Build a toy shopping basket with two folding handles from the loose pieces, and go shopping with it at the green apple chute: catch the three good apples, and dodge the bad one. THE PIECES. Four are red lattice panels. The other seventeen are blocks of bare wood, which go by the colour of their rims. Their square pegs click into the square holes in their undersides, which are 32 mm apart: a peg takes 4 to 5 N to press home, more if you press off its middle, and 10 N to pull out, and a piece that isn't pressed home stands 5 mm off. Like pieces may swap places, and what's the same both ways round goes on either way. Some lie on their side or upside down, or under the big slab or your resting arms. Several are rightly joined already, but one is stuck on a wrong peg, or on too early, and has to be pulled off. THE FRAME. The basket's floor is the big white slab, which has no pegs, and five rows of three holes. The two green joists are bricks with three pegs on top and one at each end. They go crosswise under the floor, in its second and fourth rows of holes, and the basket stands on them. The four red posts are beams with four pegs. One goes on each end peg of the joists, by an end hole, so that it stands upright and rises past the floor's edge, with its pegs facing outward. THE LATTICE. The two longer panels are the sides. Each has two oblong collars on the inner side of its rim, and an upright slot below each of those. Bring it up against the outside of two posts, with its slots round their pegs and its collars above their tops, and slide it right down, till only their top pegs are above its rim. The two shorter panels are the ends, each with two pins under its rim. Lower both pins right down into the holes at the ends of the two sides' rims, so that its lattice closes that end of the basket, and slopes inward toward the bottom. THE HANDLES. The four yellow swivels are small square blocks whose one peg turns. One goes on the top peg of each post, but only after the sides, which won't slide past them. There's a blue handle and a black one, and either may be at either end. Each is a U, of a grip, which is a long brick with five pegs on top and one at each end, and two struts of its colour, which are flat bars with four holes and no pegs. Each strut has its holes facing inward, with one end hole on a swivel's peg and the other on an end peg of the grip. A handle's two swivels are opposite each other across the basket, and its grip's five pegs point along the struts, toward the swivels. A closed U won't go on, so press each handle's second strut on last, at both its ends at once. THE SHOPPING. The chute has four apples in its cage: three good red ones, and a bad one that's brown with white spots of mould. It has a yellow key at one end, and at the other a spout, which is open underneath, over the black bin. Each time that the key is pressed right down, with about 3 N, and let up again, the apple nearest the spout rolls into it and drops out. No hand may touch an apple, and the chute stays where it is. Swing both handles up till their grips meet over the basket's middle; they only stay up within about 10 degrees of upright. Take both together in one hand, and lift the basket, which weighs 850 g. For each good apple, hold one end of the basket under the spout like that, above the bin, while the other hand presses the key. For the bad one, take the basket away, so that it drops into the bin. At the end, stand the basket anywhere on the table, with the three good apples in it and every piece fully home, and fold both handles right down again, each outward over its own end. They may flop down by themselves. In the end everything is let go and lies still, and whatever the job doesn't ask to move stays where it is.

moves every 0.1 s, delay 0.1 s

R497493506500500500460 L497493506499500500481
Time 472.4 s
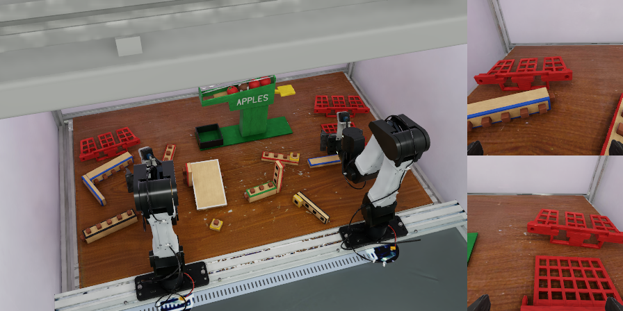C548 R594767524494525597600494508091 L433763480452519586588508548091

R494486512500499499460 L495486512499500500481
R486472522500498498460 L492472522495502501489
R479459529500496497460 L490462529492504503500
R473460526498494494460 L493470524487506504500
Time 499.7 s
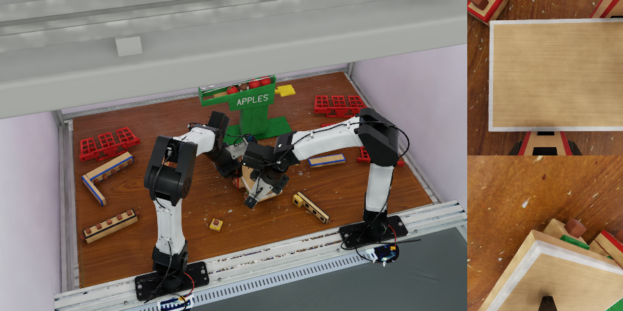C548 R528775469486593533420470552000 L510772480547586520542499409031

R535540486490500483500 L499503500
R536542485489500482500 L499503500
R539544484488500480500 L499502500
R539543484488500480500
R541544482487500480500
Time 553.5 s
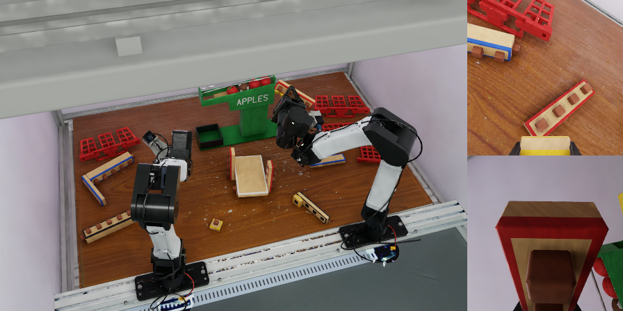C548 R547718516512489599464592515031 L447765488455559567566471570030

R499502499 L449514478493483519490
L449516476492483519490
L449515476492484518490
L451512478493485517490
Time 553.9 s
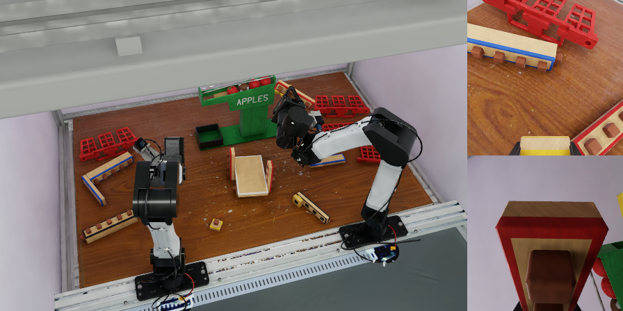C548 R547718516512489599465592514031 L436770483442558557561485578030

L457512480494487515490
L464512484495489514490
L471510487497490512490
L477510489498491510490
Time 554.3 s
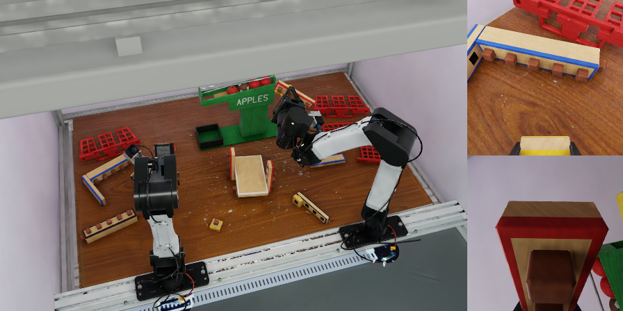C548 R547719516512489599465593514031 L427775479434556550557495582030

L481509491500491509490
L483508491500491508490
L484509491500491508490
L484507490500491508490
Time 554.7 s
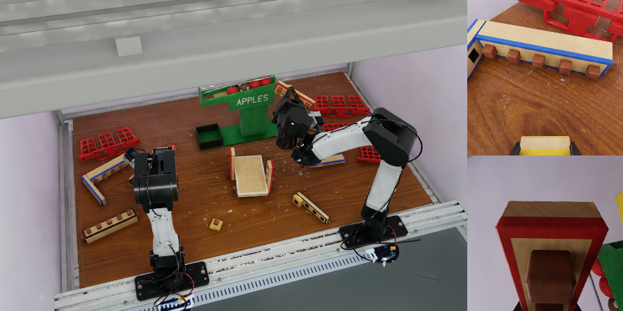C548 R547719516511489599465593514031 L425779479433556549557496582030

L484507490500491507490
L485507489500492507490
L485506490500492507490
L485506489499492507490
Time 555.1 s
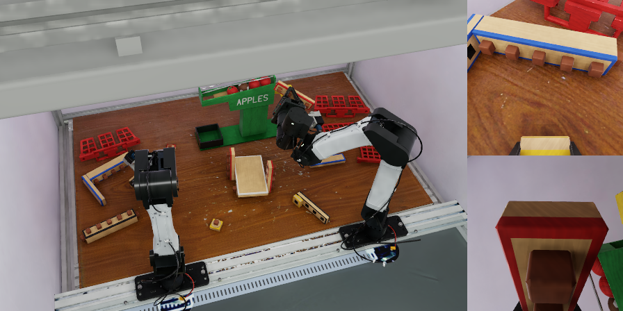C548 R547719516511489599465593514031 L425781479433555549557496582030

L485505490499492507490
L486503490499492507490
L486503489499491507490
L486502488499491506490
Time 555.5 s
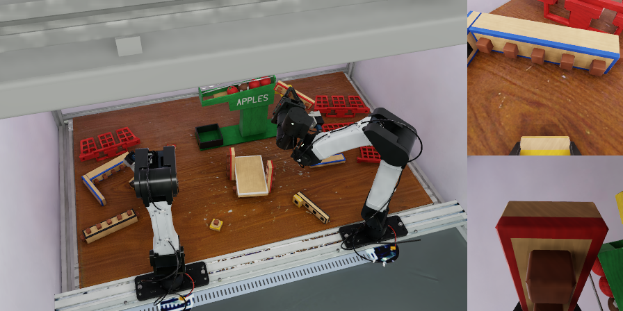C548 R547719516511489599465593514031 L425782480433555550557496582030

L486502488499491506490
L486502488499492506490
L486502488499492506490
L486501488499492506490
L487502488499492506490
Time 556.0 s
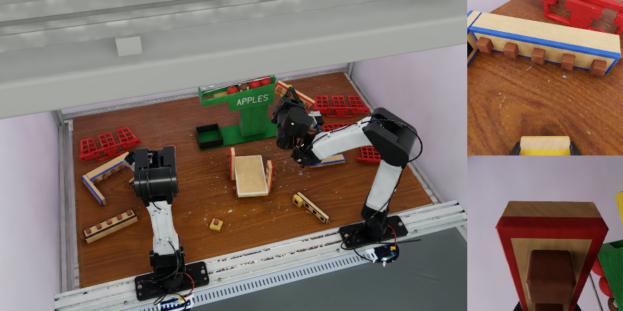C548 R547719516511489599465593514031 L425783479432555550557496582030

L487501489499492506490
L487501489499492506490
L487501489499492506490
L487501489499492506490
L487501489499492506490
L488501489499492506490
L490500491499493505490
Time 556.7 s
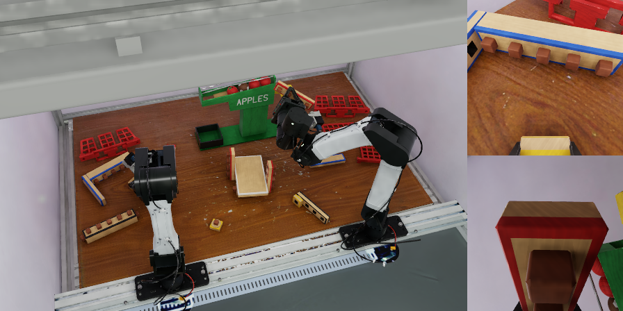C548 R547719516511489599465593514031 L424783479431554548555497583030

L492498494500495504490
L494498495500496503490
L495498496500497503490
L495499496499497502490
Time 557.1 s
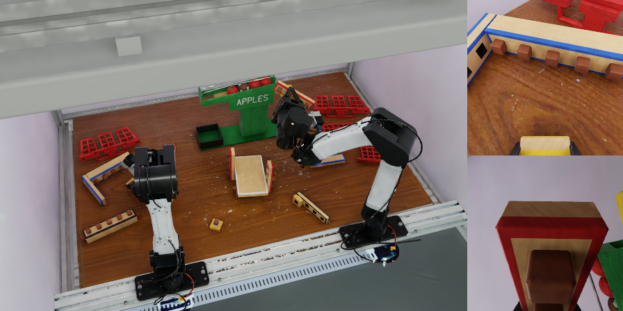C548 R547719516511489599465593514031 L422783478428552546553498585030

L496499496499497502490
L496500496499497502490
L496499496499497502490
L496499496499497502490
L496500496499497502490
L496500496499497502490
L496500496499497502490
L496499496499497502490
L496499496499497502490
L497499497499498502490
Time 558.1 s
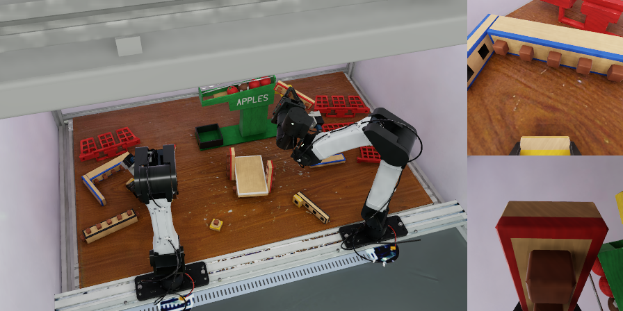C548 R547719516511489599465593514031 L422783478428552546553499585030

L497500497
L497500497
L497500497
L498500497
L498500498
L498500497
L498500498
L498499498
L498499498
L498499498
L498499498
L498499498
L498499498
L498499498
L498499498
L499500498
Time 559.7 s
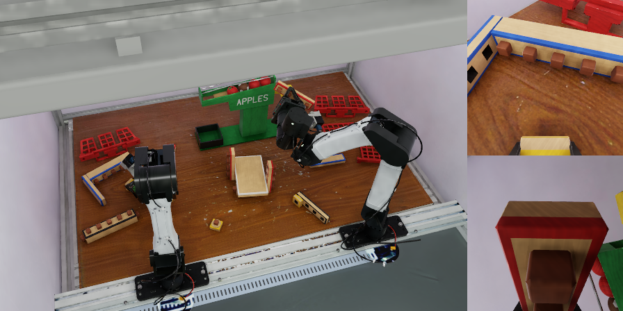C548 R547719516511489599465593514031 L422783477427551545552499586030

hold
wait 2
R498499502500499497490 L500502500
R496498503500497494490 L500503500
R493498506500495488490 L501503500
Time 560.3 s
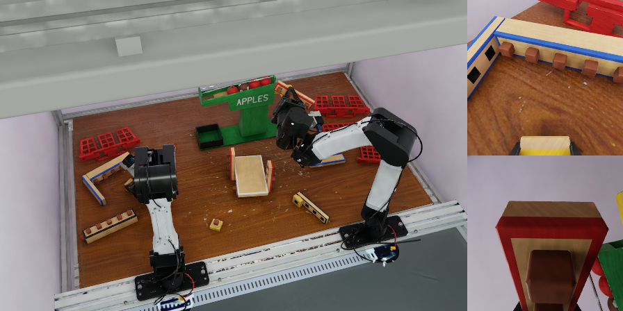C548 R546719516510489599466593514031 L421783477426551544551500586030

R491498509500493484490
R489498511500492480490
R489499514500491477490
R488500514500490475490 L501501500500500500528
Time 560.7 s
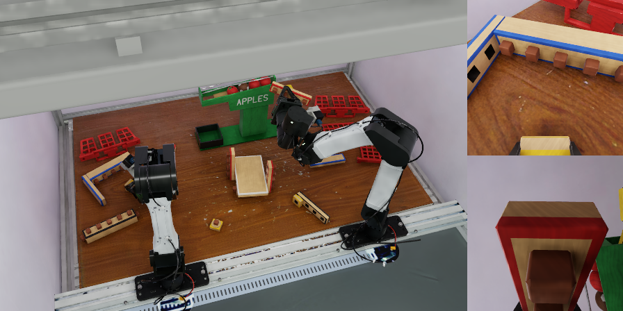C548 R543719517501489599480597511031 L421783477426551544551500586030

R486500513501490475490 L501501500500500500528
R485500512501489475490 L500501500500500500524
R485500511502489475490
R486501511502489476490 L506493497
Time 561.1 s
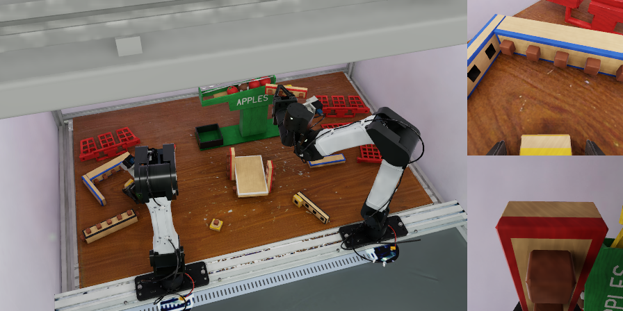C548 R540721521488491599504599509031 L421784477426551544551500586057

R487500510503489476490 L513486493
R488499509503489478490 L519475489
R489499509503489479490 L525465488
R491496507503491485490 L520471488
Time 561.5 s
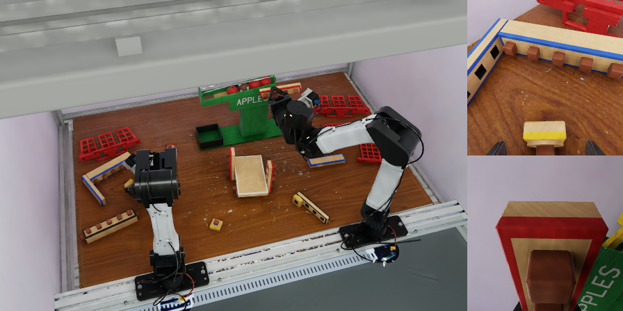C548 R537725523475496597528595511031 L425779475426550545552500585057

R492496506504491486490 L512472495495501499514
R492496506504491486490 L505469505491504499514
R494494506504492488490 L504466512491506499508
R494497506504491486490 L507469514488512498500
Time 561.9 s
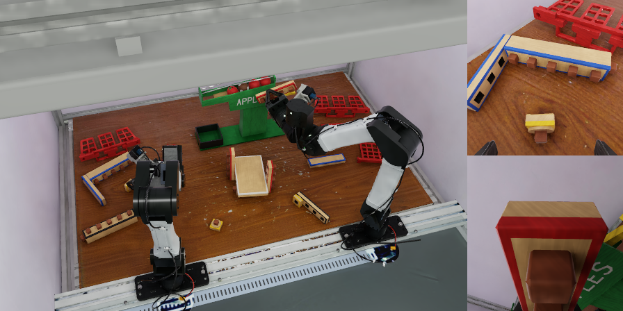C548 R534728524465502594543589515031 L428769475426550545553502585070

R493498506505490484490 L511478512484517496500
R493500506506488482490 L516486511481521495500
R492501505506487481490 L517488510481522494500
R492503503507485481490 L520492509481523494500
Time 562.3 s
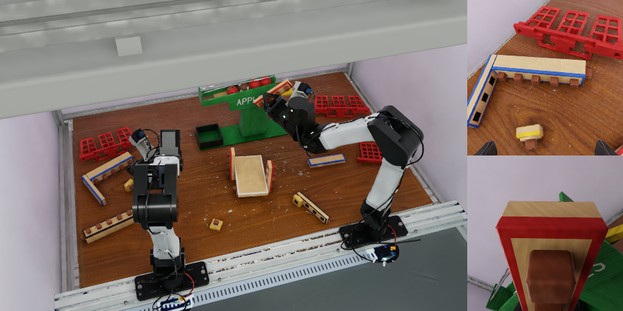C548 R532732525455508589557579522031 L431762480433557548564511576071

R492504502507485481490 L521494508482524494500
R493505501507484482490 L522496507483525494500
R493507500507483482490 L523498506484525493500
R494508499507483483490 L524499505485525493500
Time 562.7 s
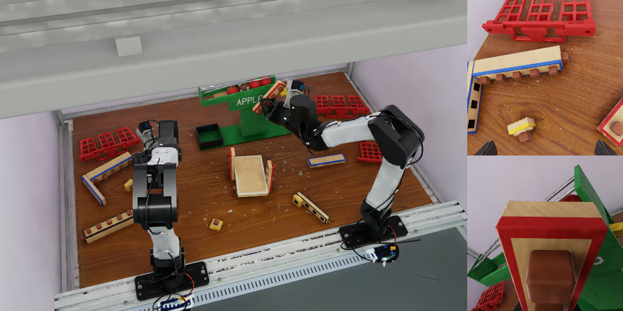C548 R530737524444516581568565534031 L435761483446568550579521558071

R495510498508482483490 L525500505485526492500
R496511496508481484490 L526502505486526492500
R497514495508480484490 L526503505486526492500
R498517493508480484490 L528504503487527491500
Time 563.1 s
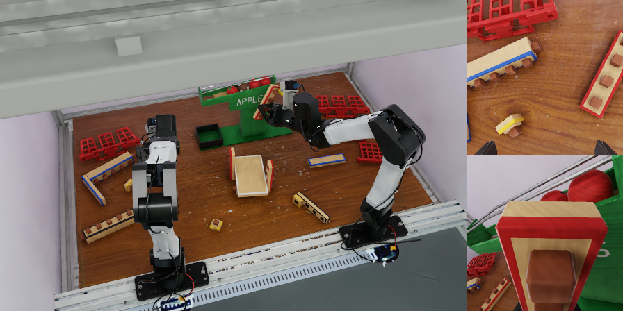C548 R529741523433524570571550550031 L441761484460577550590523536071

R498520491507479485490 L529504503488527491500
R499523489507478486490 L530503502489527490500
R501524488507477487490 L530503502490527490500
R502526486507477488490 L531502501491527489500
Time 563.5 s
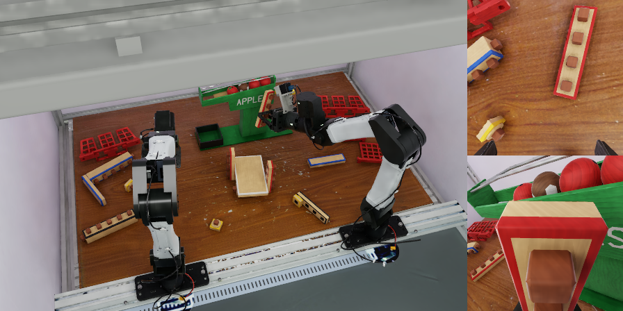C548 R529746520424531557565536567031 L447764485477585547597521511071

R502528485507476489490 L531501500491527489500
R503528483508475490490 L532500500492528488500
R505528482508474492490 L533499500493528487500
R506526480508474494490 L533499498495528486500
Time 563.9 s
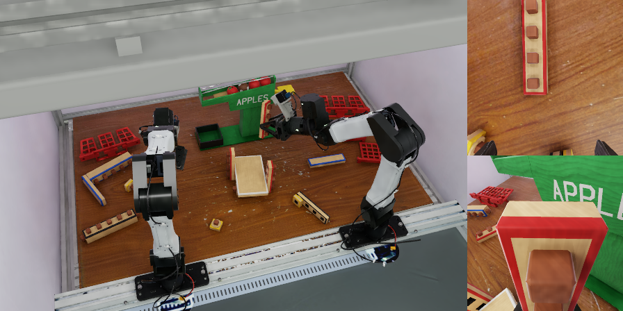C548 R530753515416537540551525583031 L454766485493590542598514486071

R507525478508473496490 L534499497495528486500
R508525476508473499490 L534498497496527485500
R510525474508473501490 L535496498497527484500
R512527472508473504490 L535494497499527483500
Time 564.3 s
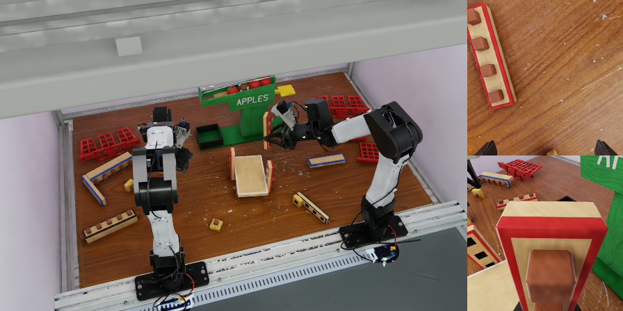C548 R533761509410539521529516594031 L461768485512593536592503462071

R513526471509473506490 L535493496499527482500
R513524472510475509490 L535492496500527481500
R513522474510477511490 L535491497501526480500
R508519478509482511490 L535490496502526479500
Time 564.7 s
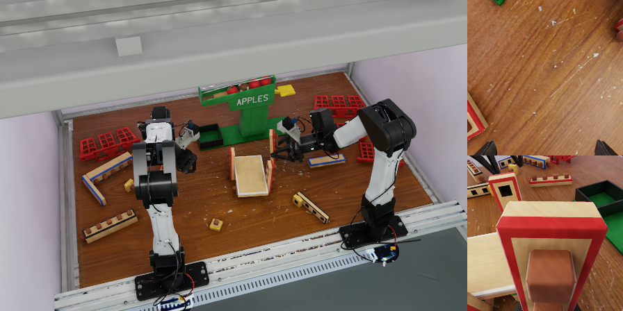C548 R537771500407536501505512599031 L468769484530591529580492441071

R505516483508486510490 L535488496503525478500
R497510489507491508490 L535487496505524477500
R493507495505494506490 L534486496506523477500
R493503499504497505490 L533484496507522476500
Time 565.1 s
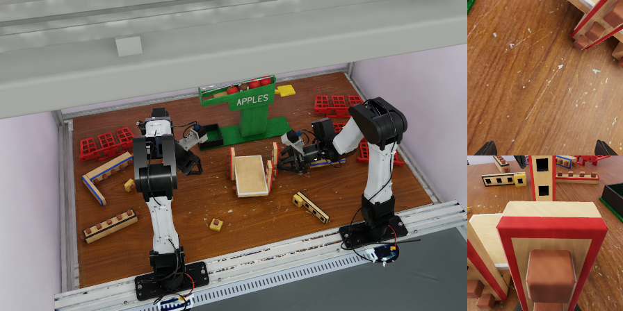C548 R539777495405531491493507600031 L475770484549585521563483424071

R495501500502498504490 L532482498508522475500
R498500499500498503490 L530481499509520473500
L529481499509519473500
R500502499 L528481499510517472500
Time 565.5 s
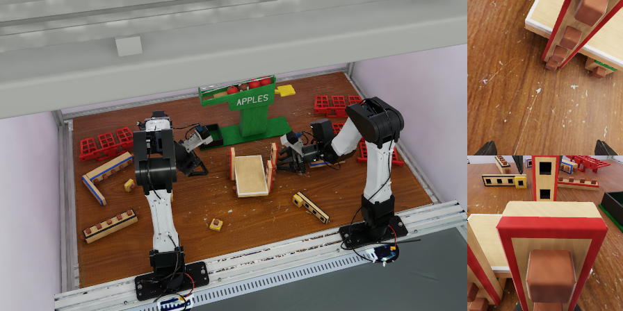C548 R538777495405529491491502600031 L481771484566574515543479412071

R500502499 L527479500511516471500
R500503499 L524479501513514470500
R500503500 L521479503514512470500
R500503500 L518481504514510470500
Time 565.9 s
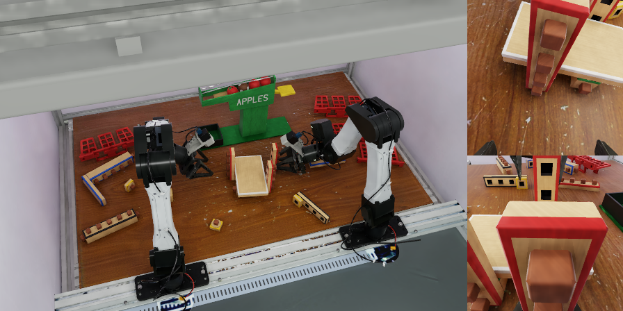C548 R538777495405528490490502600031 L487771485581558510525482405071

R500503500 L516482506514508471500
R500503500 L512483505512505474500
R500503500 L509484504510502477500
L506482504507500481500
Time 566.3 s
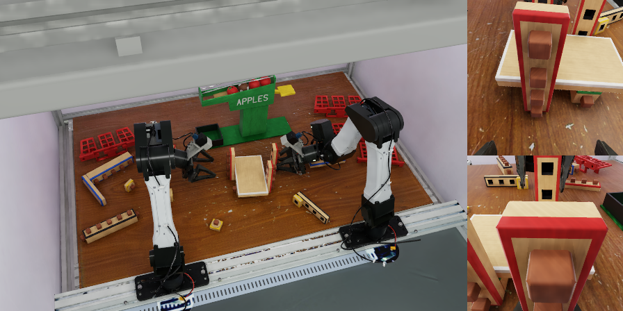C548 R538777494405528490490503599031 L489773486591541507512490401071

L505484504505499483500
R499498502 L504486504504499484500
R499498502 L503488504503498485500
R499499502 L502486503501498487500
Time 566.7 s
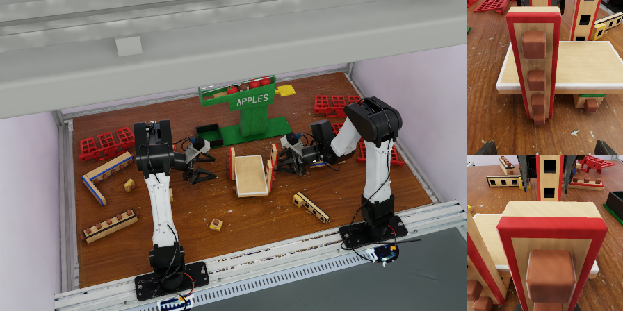C548 R538778494405527488489504599031 L490775486594533508510497401071

R499499502 L502484503499498489500
L502482503498497490500
R499499502 L502482502497497490500
R500499502 L502483501497497490500
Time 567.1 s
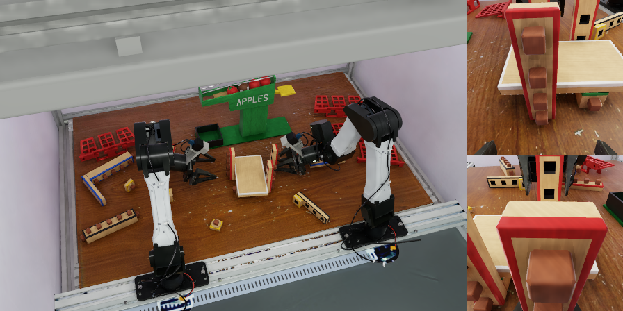C548 R538777494404527488489504599031 L490775487595531508509500400071

L502483501497497490500
L502483501496497490500
L502484501496497490500
L502484501496497491500
L502484501496497491500
L502484501496497491500
L502484501496497491500
L502484501496497491500
L502485501496498491500
L502487501497498493500
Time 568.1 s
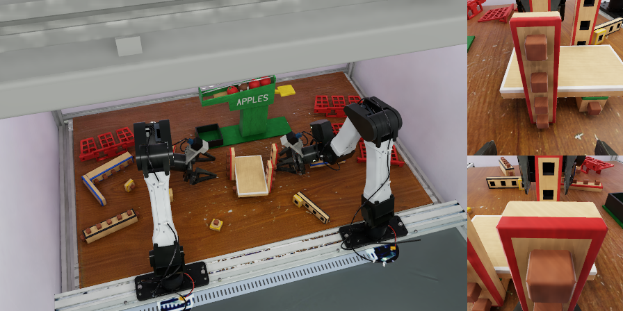C548 R537777494404527489489504599031 L490774487596528509510498401071

L501491501498499495500
L501495500499499496500
L501496500499499497500
L501497500
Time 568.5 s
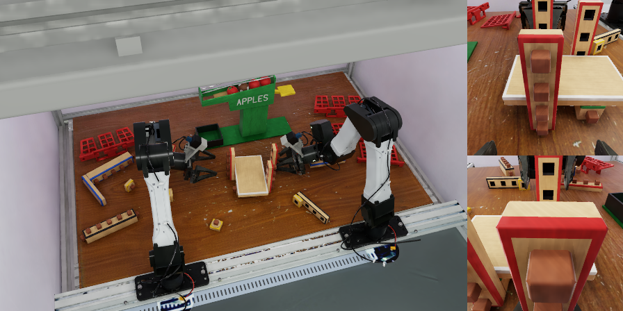C548 R537777494404527489489504599031 L490772487596525510511496401071

L500498500
L501498500
L501498500
L501498500
L501498500
L501498500
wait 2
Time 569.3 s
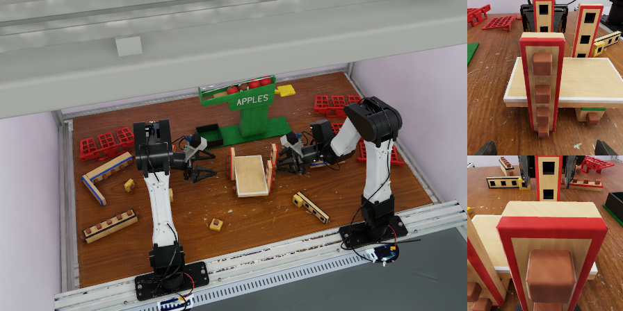C548 R537777494404527488489504599031 L490771487597524510511496401071

hold
hold
hold
hold
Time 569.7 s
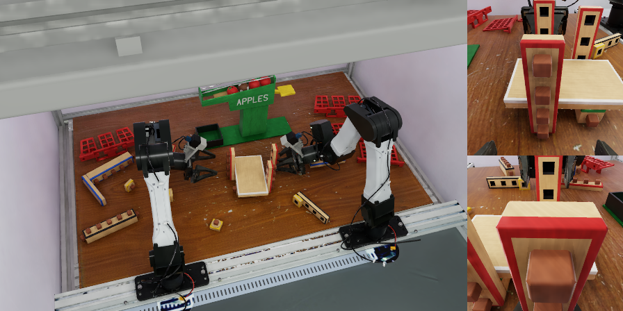C548 R537777494404527488489504599031 L491771487597523510512496401071

R498501500 L502501501501501501500
R496503499501500499490 L505502503502501502500
R495504500 L511504504503501503500
R495504500502501499490 L515506504503501503500
R496504500 L522504505503501503500
R497504501 L523499508505501503500
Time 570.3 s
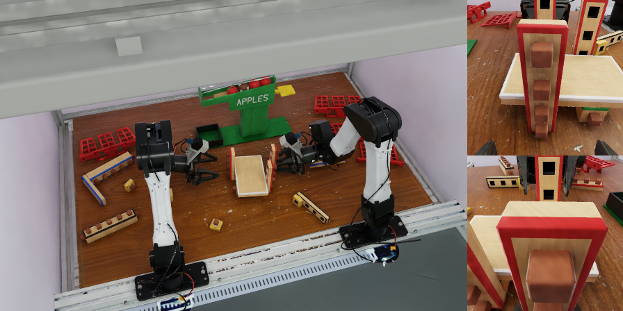C548 R537777494405528489489504599031 L493775487597523510512494401071

R498505500 L517494509506500503500
R499505500 L513493511506500503500
R499505499 L511494511506499503500
R499505499 L512495509505500503500
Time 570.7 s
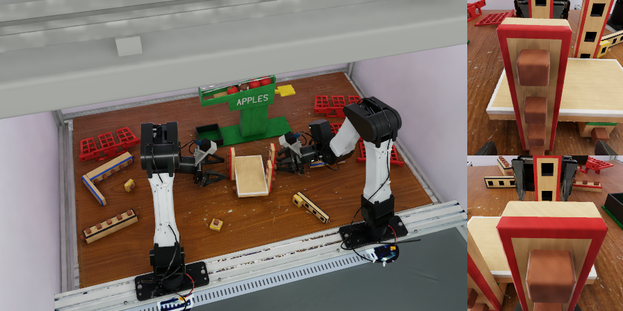C548 R536777494404528489490503599031 L498776487597524510511494401071

R499505499 L510494507505500503500
R499505499 L509494508506500503500
R499505499 L508494507506500503500
R499505499 L508494506506500503500
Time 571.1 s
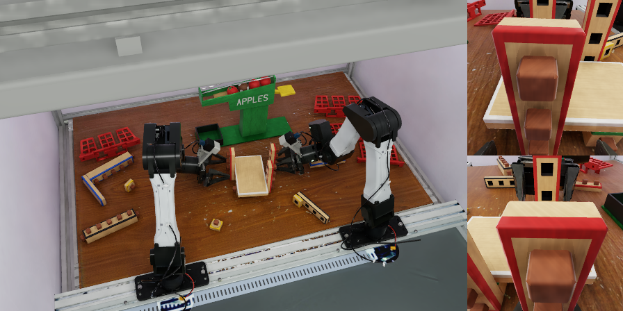C548 R536777494404528489490503599031 L501777488597524510512493401071

R500505499 L509494506506500503500
R500503499 L509494506506500503500
R500502499 L507493507506500503500
L504492507506500504500
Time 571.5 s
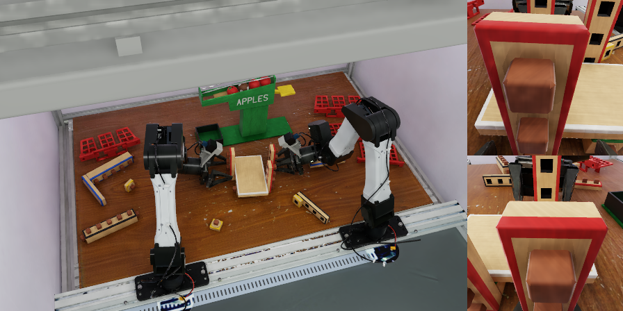C548 R536778494405528490490502599031 L503777488597523509512492401071

R501501498 L503492506506500504500
R501502498 L502492506506500504500
R501502498 L502492506506500504500
R501502498 L502492506506500504500
R501502498 L502492506506500504500
R501502498 L502492506506500504500
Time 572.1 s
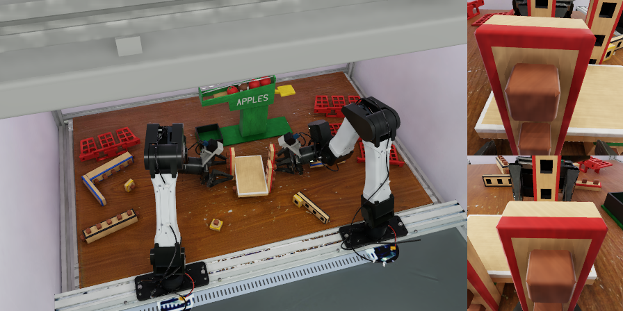C548 R536778495405528490490502599031 L503777488597523510512493401071

R501502498 L502493505506500503500
R501502498 L501496504504500502500
R501502498 L500500503
R501502498 L500501502
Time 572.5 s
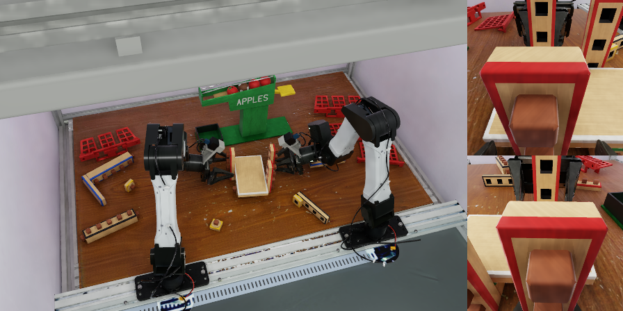C548 R536778495405528490490502599031 L504775489596525510512497401071

R501502498 L500501502
R501502499 L500501502
hold
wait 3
L500501501501500501460
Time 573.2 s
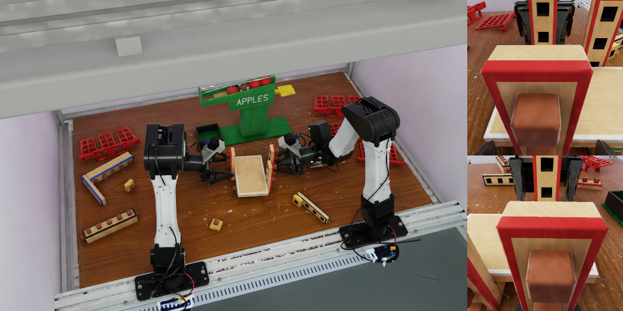C548 R536778494405528490490502599031 L504775489596525511512498401071

L500500501501500500460
L500500501500500500460
L500500500500500500468
L500500500500500500470
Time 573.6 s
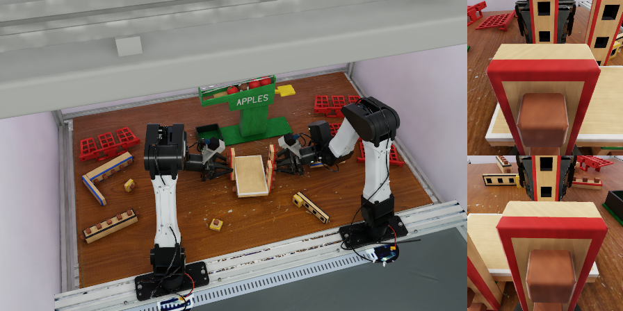C548 R536779494405528490490503599031 L504775489596526511512498401031

L500500500500500500470
L500500500500500500470
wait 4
R498499499501499500490
R497499498
R495499498
R493499498
R493499499
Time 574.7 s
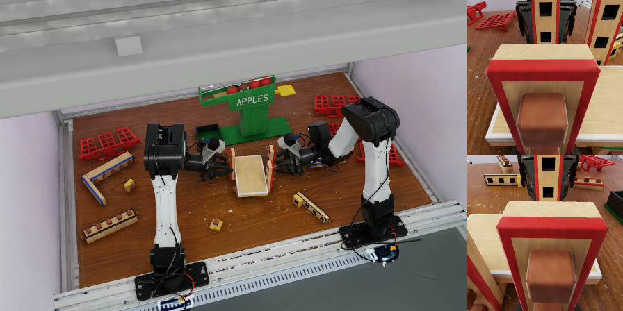C548 R535779493405528489489502599031 L504775489596526511512498401030

R493499501
R495499502
R497499503
R497499503
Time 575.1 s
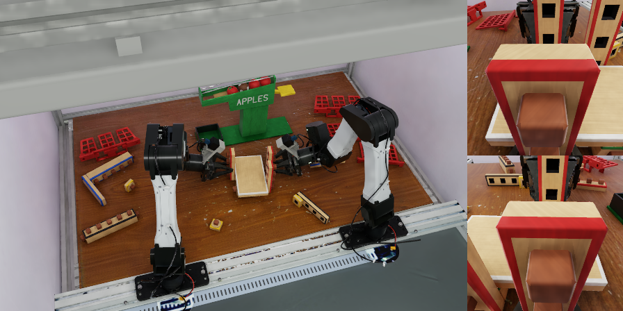C548 R534779493405528489489502599031 L504775489596526511512498401030

R497499503
R497499503
R497499503
R497499503
R497499502
R497496505503501501490
R497493508505501502490
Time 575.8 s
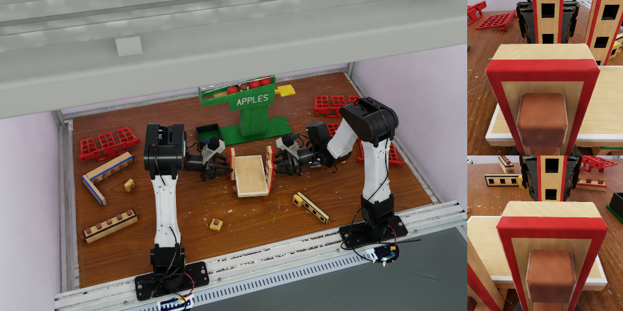C548 R534779493405528489489503599031 L504775489596526511512498401030

R497492510506501502490
R497491512507502503490
R496490514508502503490
R496489515509502503490
R497489514508502503490
